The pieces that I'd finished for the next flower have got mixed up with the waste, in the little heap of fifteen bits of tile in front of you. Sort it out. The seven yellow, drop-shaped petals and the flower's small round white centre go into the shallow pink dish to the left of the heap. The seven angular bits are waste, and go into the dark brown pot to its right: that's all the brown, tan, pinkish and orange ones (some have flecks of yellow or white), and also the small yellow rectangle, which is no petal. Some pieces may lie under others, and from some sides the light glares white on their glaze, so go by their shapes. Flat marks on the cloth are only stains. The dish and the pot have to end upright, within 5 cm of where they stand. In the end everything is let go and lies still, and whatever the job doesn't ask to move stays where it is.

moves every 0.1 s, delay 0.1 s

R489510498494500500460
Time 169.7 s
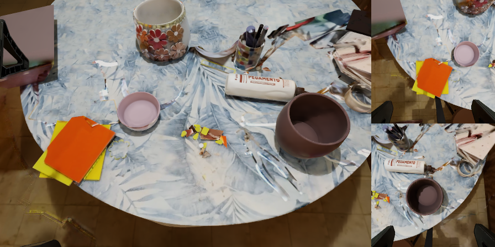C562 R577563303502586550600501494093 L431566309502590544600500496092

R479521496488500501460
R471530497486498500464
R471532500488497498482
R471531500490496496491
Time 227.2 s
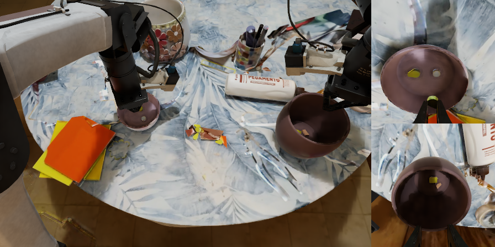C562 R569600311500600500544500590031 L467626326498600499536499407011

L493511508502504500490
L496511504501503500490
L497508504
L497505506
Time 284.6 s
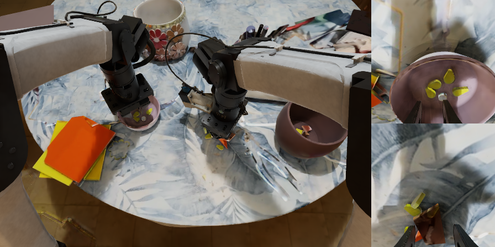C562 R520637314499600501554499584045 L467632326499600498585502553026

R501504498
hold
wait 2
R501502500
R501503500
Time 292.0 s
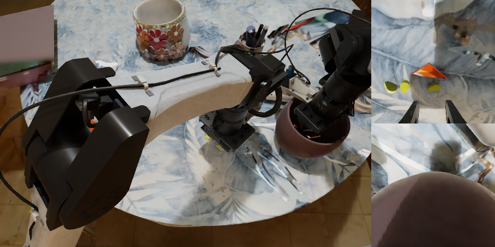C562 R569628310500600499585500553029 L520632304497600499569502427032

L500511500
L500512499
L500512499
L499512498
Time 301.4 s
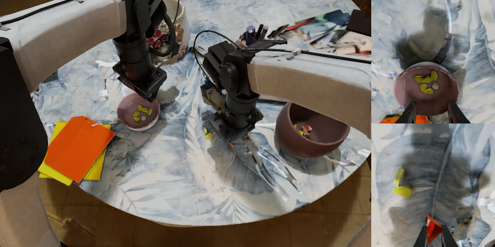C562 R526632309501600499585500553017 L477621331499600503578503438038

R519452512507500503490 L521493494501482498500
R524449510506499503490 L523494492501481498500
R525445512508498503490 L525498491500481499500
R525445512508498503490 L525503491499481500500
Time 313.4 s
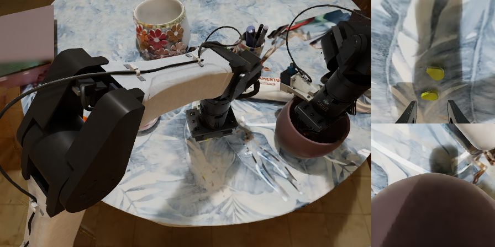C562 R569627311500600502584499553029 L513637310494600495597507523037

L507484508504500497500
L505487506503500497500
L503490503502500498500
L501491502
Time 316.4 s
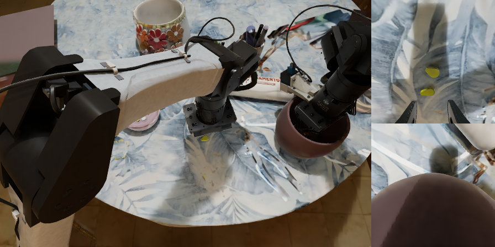C562 R569627311500600502584499554029 L513633313501600501597499525037

L494520494496501504500
L497511496498501502500
L499503499
hold
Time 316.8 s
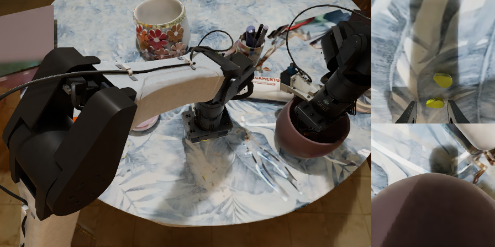C562 R569627311500600502584499554029 L511638311497600497597504524037

hold
L500501500
L500503500
R500498501501500500500 L500502500500500500464
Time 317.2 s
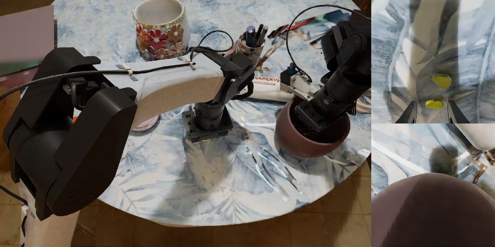C562 R569627311500600502584499554029 L511639311497600498597503524037

R500495503 L500502500500500500464
R500492504503500500500 L498502499499500501483
R500491505504500499500 L498502499499500501483
R500491505504500500500 L498502499499500501483
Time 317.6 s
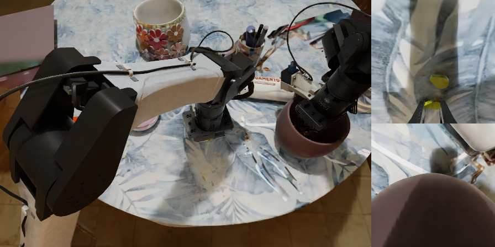C562 R569625312500600503584498553029 L512639311498600498597503524019

R501494504 L498502499
R501497503 L498502499
R500498502 L498502499
R500499501 L499502500
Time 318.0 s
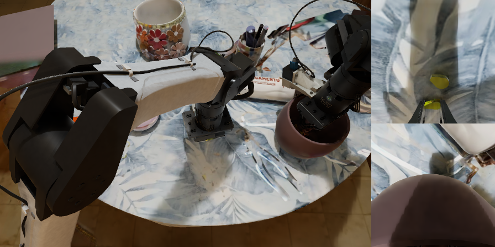C562 R569624313500600505584497553029 L512639311498600498597503524019

R500499501 L499502500
R499499501
R499499501
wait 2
R500485501 L502494502502500499490
R500469501 L504487505503500497490
R500469503 L505485505503500497490
R500467504 L505478506504500497490
R500466499 L506471507504500496490
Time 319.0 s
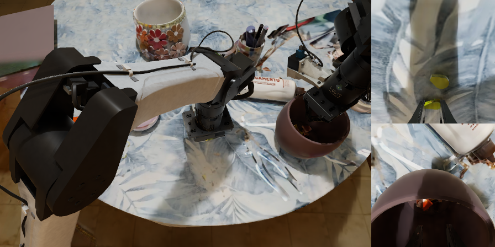C562 R569615313500600506584497553029 L511639311498600498597503524019

R500468499 L507467508505500495490
R500470500498500500500 L498457516506495494490
R500473498494500500500 L485448520506491495490
R500486500495500500500 L475450523506490494490
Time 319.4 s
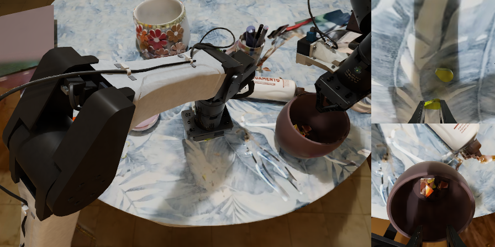C562 R569602311500600504584498554029 L510636310495600495597506524019

R500501503496500500500 L468455526507489494490
R500511500495500500500 L463464521506490495490
R500511500495500500500 L461470516504492497490
R500510500496500500500 L459473515504493498490
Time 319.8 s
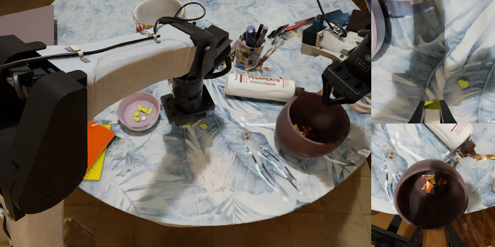C562 R569598312500600504584498554029 L499629317497600496594504535019

R501510500496500500500 L462473517505494497490
R501509500496500500500 L461474517505494497490
R500506500 L460475517505494497490
R500503499 L461477516505494498490
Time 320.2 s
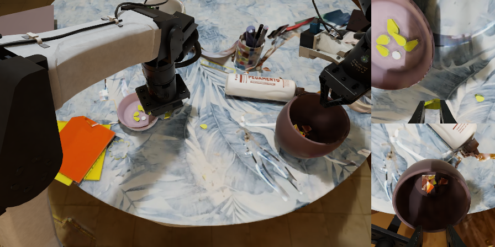C562 R569600312500600501584500554029 L486626322497600496590504543019

L463487516504494498490
L465497515503495499490
L465504515502495499490
L475503513503496499490
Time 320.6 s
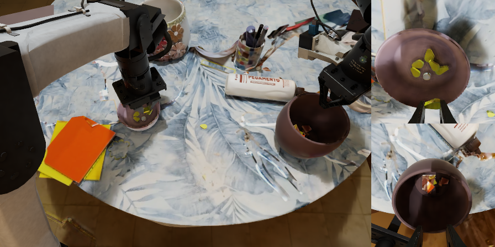C562 R569600312500600500584500554029 L473627326497600495587505549019

L485511508502495499490
L493520504502493500490
L495518501501494500490
L495511500501494500490
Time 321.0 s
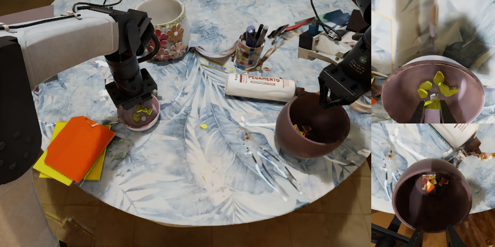C562 R569600312500600500584500554029 L469633329498600496585504552019

L500500501502496500490
L504495502503498499490
L504491503503498499490
L503488505504498499490
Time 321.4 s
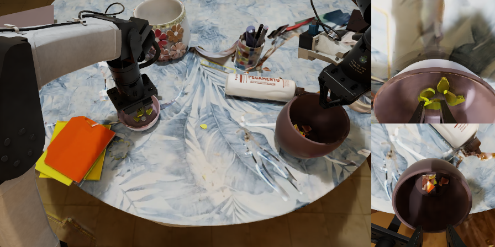C562 R569600312500600500584500554029 L469635328498600495584505554019

L502488505504498499514
L502488506504498499512
L502488506504498499509
L502488506504498499500
L502488506505498499500
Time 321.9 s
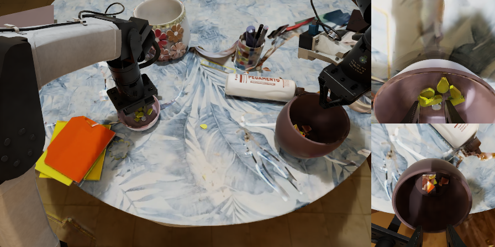C562 R569600312500600500584500554029 L469635328498600495584505554030

L502488506505498499500
L503474508506498498500
L504461511508499497500
L511450510509496497500
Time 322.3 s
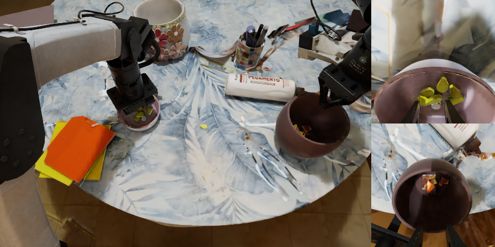C562 R569600312500600500584500554029 L469634328498600495584504555030

L518447506508493497500
L530466499504491498500
L538486496502490499500
L535499493499491500500
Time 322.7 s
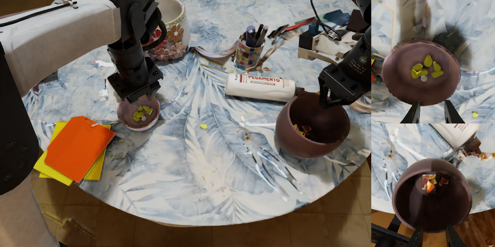C562 R569600312500600500584500554029 L475622329500600500581500559030

L536504492498490500500
L537507493498489500500
L534505494499489500500
L536504493500489500500
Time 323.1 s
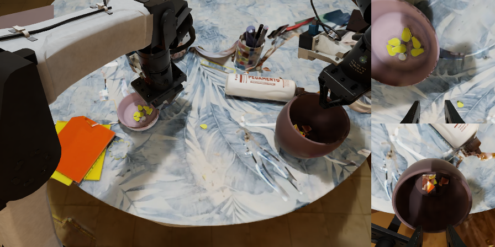C562 R569600312500600500584500554029 L488622326499600499577501564030

L538505493500489500500
L534506493499490500500
L534508493499490501500
L531508494499489501500
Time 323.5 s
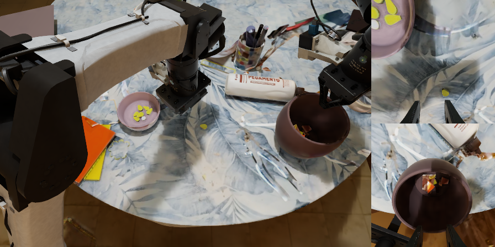C562 R569600312500600500584500554029 L500623323500600499572501570030

L530509495499490500500
L522508496499492500500
L512511497499493501500
L507514497499493501500
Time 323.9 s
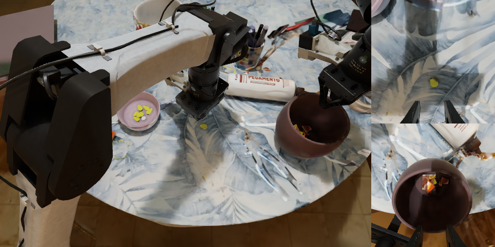C562 R569600312500600500584500554029 L509626322500600499566501575030

L505515497499494501500
L504517496498495502500
L502518495498496502500
L501520495497497502500
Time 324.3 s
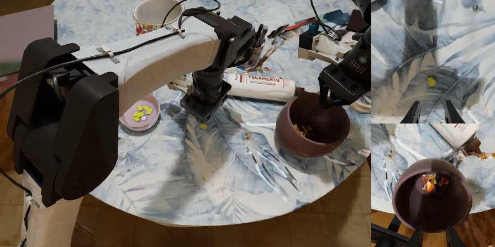C562 R569600312500600500584500554029 L511627321500600499562501579030

L500518494497497503500
L499518494497498503500
L499518495498499502500
L498515496
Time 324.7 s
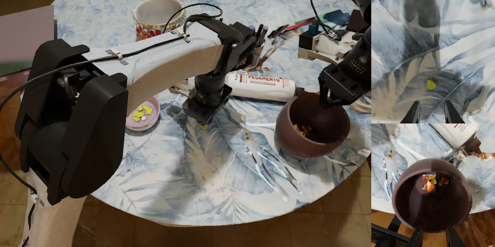C562 R569600312500600500584500554029 L511630321500600499560501580030

L496513495498500502500
L497511496498500502500
L497510496498500502500
L498509497
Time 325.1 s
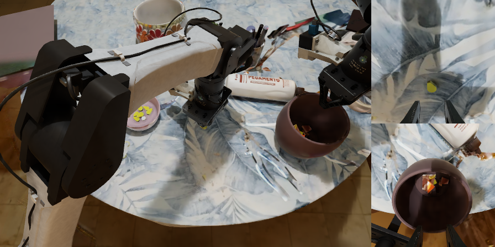C562 R569600312500600500584500554029 L511631321499600498559502580030

L498509497
L498508497
L498507497
L499503498
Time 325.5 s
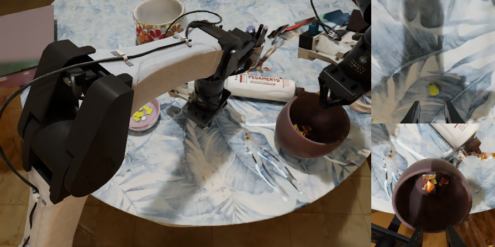C562 R569600312500600500584500554029 L511633320498600497559503580030

hold
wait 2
L503504502
L507508504
L505515503
